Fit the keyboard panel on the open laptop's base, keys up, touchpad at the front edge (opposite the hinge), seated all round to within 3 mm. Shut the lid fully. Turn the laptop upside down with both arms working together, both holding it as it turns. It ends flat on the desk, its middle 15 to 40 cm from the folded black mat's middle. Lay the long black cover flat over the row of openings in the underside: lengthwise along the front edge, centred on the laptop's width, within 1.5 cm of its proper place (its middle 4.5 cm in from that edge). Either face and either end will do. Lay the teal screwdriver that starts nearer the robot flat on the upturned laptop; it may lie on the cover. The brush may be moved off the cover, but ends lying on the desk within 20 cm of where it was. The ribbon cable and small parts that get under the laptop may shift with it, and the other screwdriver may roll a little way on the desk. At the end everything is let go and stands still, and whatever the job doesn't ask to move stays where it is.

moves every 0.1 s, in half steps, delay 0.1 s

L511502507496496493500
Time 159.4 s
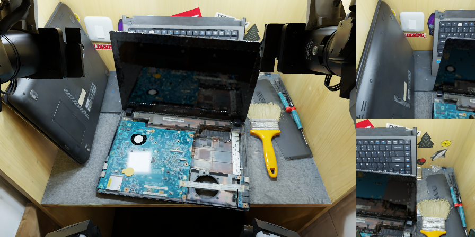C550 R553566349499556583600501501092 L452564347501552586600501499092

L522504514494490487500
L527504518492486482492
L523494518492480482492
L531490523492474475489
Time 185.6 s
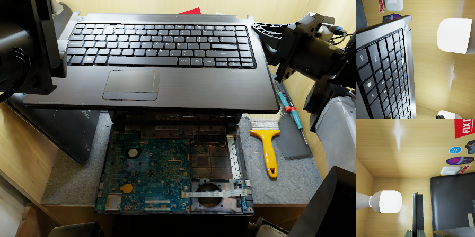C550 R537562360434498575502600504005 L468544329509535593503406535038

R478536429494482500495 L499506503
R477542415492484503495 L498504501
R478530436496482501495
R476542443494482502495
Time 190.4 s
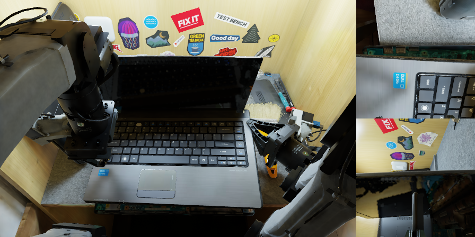C550 R544614347436503577509599504005 L468608321496600507500493600054

R481506487496484508495 L507472521517504494500
R481502487500484506495 L505474520515502495500
R484498489505484503495 L505474520513502496500
R483502487501484504495 L505476520513502496500
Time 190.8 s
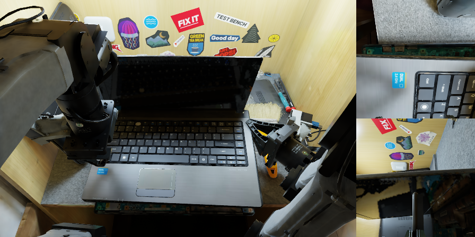C550 R544614347436503577509600503005 L468607321497600508500492600054

R482508485497484510495 L505476520513502496500
R482506485499484509495 L505478520511502496500
R482502485502484506495 L505478520511502496500
R480508484497484510495 L505478520513502496500
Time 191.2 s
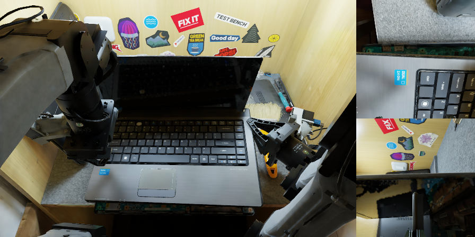C550 R544613348437503577511599505005 L468607322497600509500491600054

R480512484492484513495 L504478518511502496500
R480514484492484513495 L504478518511502496500
R480512484494484513495 L504478518511502496500
R480512484495484510495 L504478518511502496500
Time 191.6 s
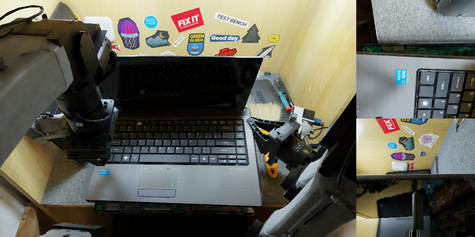C550 R544613348436503577511599505005 L468607322497600509500491600054

R480512484494484513495 L504478518511502496500
R480514484494484513495 L503482514509502497500
R480514484492484513495 L501488510508502497500
R479516482490484514495 L500494506
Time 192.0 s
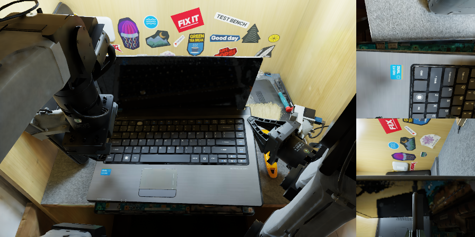C550 R544612348437502577512599507005 L469605323499599512501488599054

R479516482492484513495 L501496504
R480510484497484510495 L501496504
R480508484498484507495 L501496504
R479512482493484511495 L501498504
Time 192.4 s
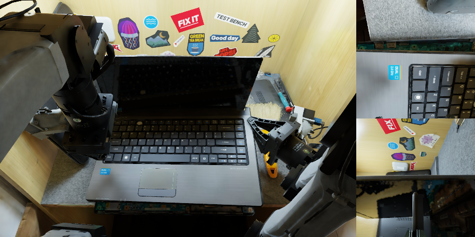C550 R544612348437503577511599506005 L469605323499599513501487599054

R479514482492484513495 L501498504
R480508484496484508495 L501498504
R480506484500484506495 L501498502
R482504483502484506495 L501498502
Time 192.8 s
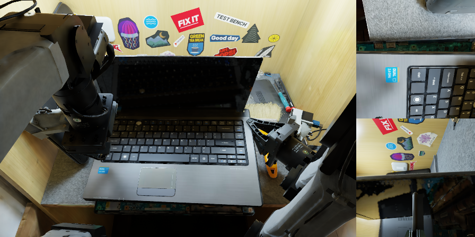C550 R544614348436503577508600502005 L469605324499599513501487599054

R482504483502484506495 L501498502
R479512482493484511495
R479516482490484514495
R479512482493484511495
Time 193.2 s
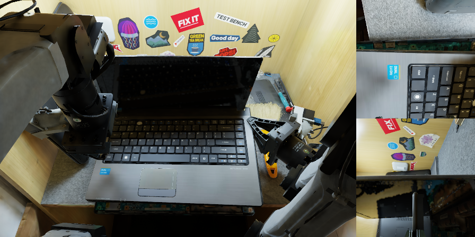C550 R544613348436503577509599504005 L469605324499599513501487599054

R482504483500484506495
R482502483501484504495
R482502485501484504495
R482502485503484503495
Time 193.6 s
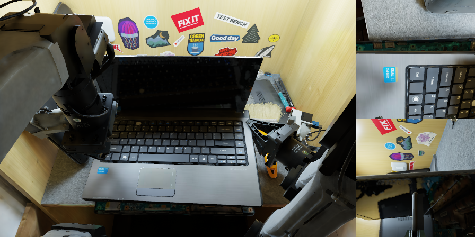C550 R544614348436504577507600501005 L469604324499599514501486599054

R483500487505484503495
R482500485504484505495
R482504485500484506495
R480510484494484513495
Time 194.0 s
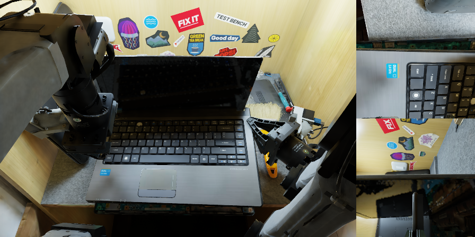C550 R544613348437503577511599505005 L469604324499599514501486599054

R480512484494484513495
R482510483496484512495
R482512483494484513495
R479516482490484514495
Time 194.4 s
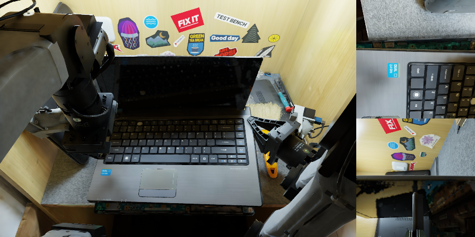C550 R544612348437503577512599507005 L469604324499599514501486599054

R479514482492484513495
R479510482497484510495
R482506483500484506495
R480508484497484510495
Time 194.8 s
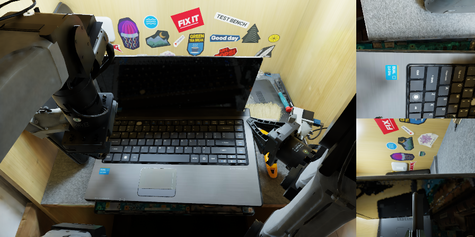C550 R544613348437503577510599504005 L469604324499599514501486599054

R479510482495484510495
R479510482495484510495
R471502484497478505495
R465490489504474499495
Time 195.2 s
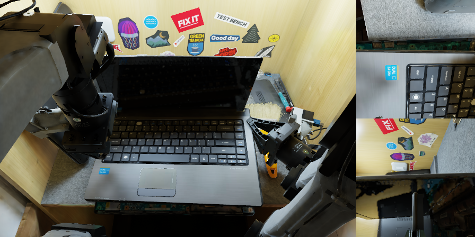C550 R544614348436504577508600502005 L469604324499599514501486599054

R466486494509472490495
R472490499511476488495
R475502500513478489495
R478506499518480490495
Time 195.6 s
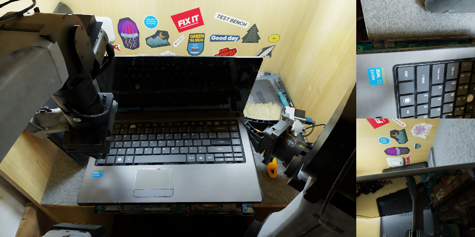C550 R541614349432508573508600496005 L469604324499599514501486599054

R479512494510480499495
R478518486504480507495
R477514482505482509495
R477514482507482508495
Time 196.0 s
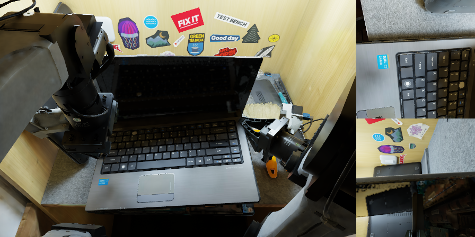C550 R541616350432511573516599500005 L469604324499599514501486599054

R474514479502482512495
R473510471498482518495
R475500470500482519495
R476496472501482521495
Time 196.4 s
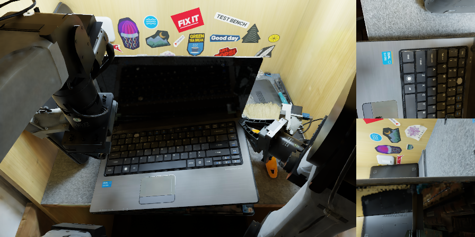C550 R541618351432512573518598501005 L469604324499599514501486599054

R474496473502480518495
R473500469497480522495
R473500469497480522495
R474496473504480518495
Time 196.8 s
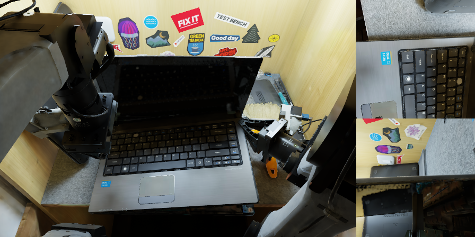C550 R541618351432512573518598500005 L469604324499599514501486599054

R474494473504480518495
R474496473502480518495
R473498471499480522495
R473498471499480522495
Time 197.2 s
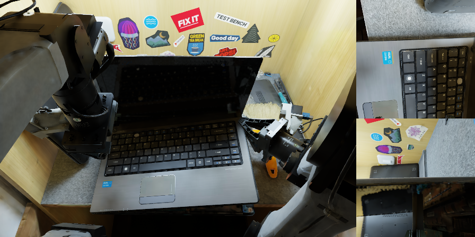C550 R541618351432512573519598502005 L469604324499599514501486599054

R474498473500480519495
R473498471500480519495
R474494473502480518495
R477490476508482516495
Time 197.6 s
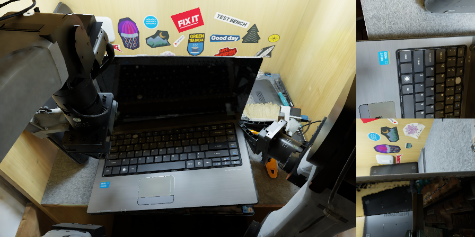C550 R540619350432512572517599499005 L469604324499599514501486599054

R478488478508482516495
R474498473499480522495
R473508469491480524495
R473506469494480521495
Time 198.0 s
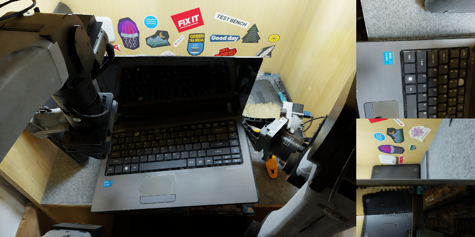C550 R541617351432511573518598502005 L469604324499599514501486599054

R476496474503482516495
R480490479508482512495
R478492478505482515495
R477496476500482519495
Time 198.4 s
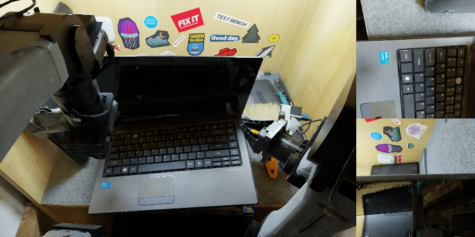C550 R540618350432511573518598501005 L469604324499599514501486599054

R476496474500482519495
R476498474498482520495
R474498473498482520495
R474498473498482520495
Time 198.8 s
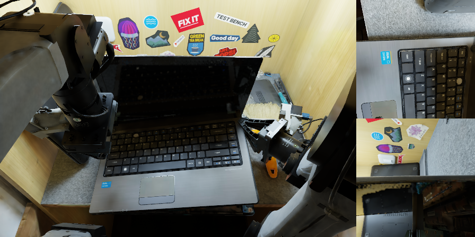C550 R541618351432511573518598502005 L469604324499599514501486599054

R482496477500482519495
R487496481502482518495
R490494482502482518495
R492498484502482518495
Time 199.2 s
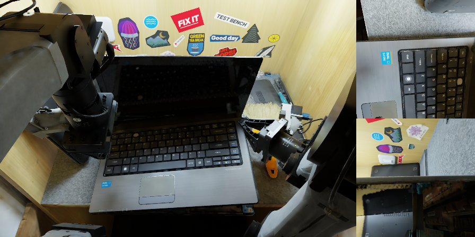C550 R541618351432511573518598502005 L469604324499599514501486599054

R494500481502482518495
R483500476502482518495
R475494475506480517495
R475492475506480517495
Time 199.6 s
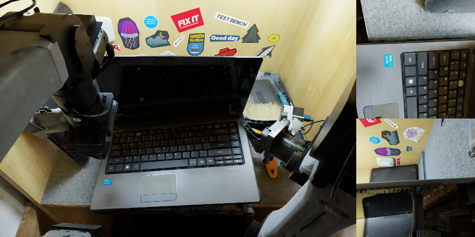C550 R542618351433512573518598500005 L469604324499599514501486599054

R471498472501480521495
R471500470497480522495
R471500470497480522495
R471500472499480522495
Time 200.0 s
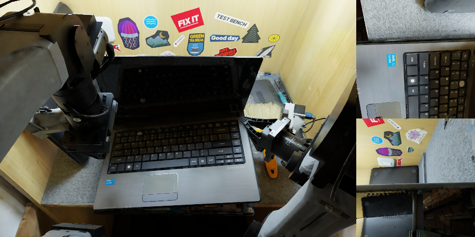C550 R542618351433512573518598501005 L469604324499599514501486599054

R475494475504480518495
R474496473504480518495
R474496473502480518495
R474496473502480518495
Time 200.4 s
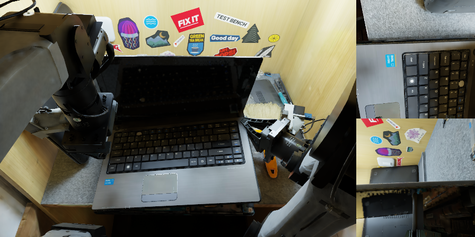C550 R542618351433512573518598501005 L469604324499599514501486599054

R474496473502480518495
R476492474506482517495
R477490476506482517495
R475492475502480518495
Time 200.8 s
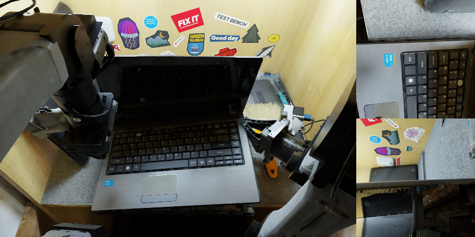C550 R542618351433512573519598501005 L469604324499599514501486599054

R471500472497480522495
R475494475504482518495
R478488478509482514495
R476496474500482519495
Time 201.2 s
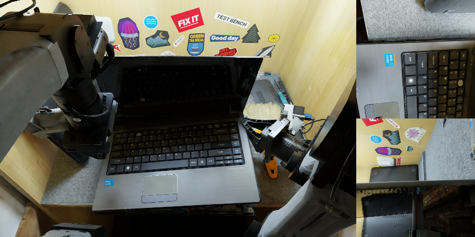C550 R542618351433511573519598502005 L469604324499599514501486599054

R473502471495482523495
R474498473500482519495
R477494476504482518495
R476494474504482518495
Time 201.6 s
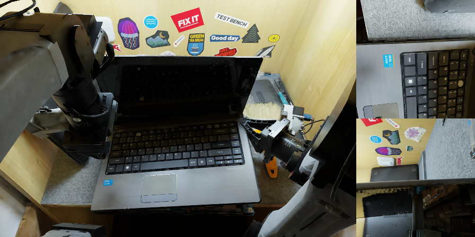C550 R542618351433511573518598501005 L469604324499599514501486599054

R474498473500482519495
R471502472497480522495
R473502471497480522495
R473500471499482522495
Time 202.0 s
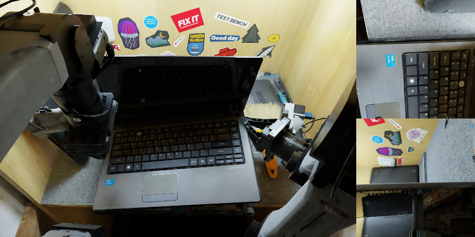C550 R542618351433511573518598501005 L469604324499599514501486599054

R475496475504482518495
R474498473500482519495
R471506470493480523495
R473506469495480523495
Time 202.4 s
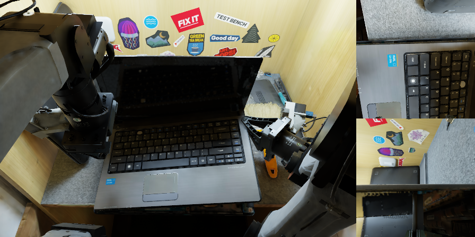C550 R542617351433511573518598502005 L469604324499599514501486599054

R476498474503482516495
R477494476505482515495
R475494477503482516495
R475496475502482518495
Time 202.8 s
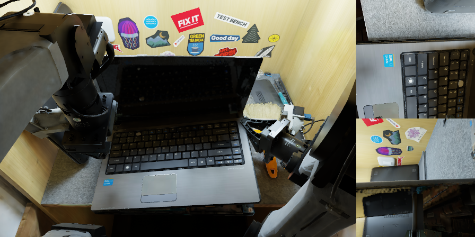C550 R542618351433511573518598501005 L469604324499599514501486599054

R476496474502482518495
R474502473496482520495
R473504471495480523495
R474502473498480520495
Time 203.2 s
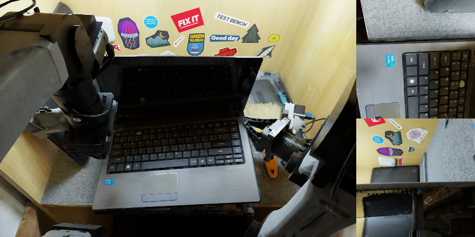C550 R542618351433511573517598501005 L469604324499599514501486599054

R477496476503482516495
R478492478505482515495
R478492478505482515495
R477494476504482518495
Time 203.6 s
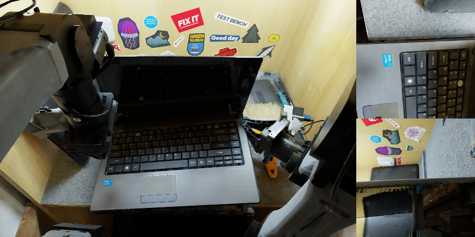C550 R542618351433511573517599501005 L469604324499599514501486599054

R477496476502482518495
R476500472498482520495
R473504471495480523495
R474500473498480520495
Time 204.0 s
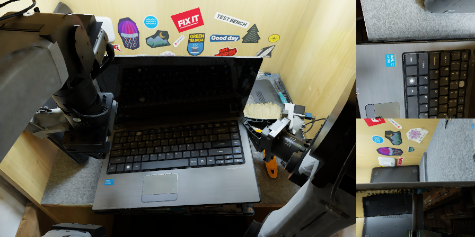C550 R542618351433511573517598501005 L469604324499599514501486599054

R477494476505482515495
R478490480507482515495
R478490478505482515495
R475498475499482522495
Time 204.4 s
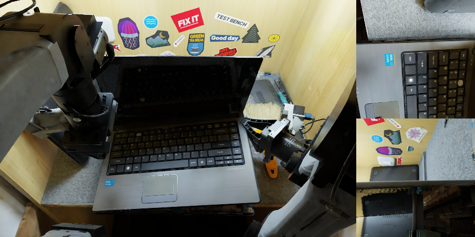C550 R542618351433511573519598502005 L469604324499599514501486599054

R476498474498482520495
R474500473497482522495
R474500473498480520495
R476498474500480519495
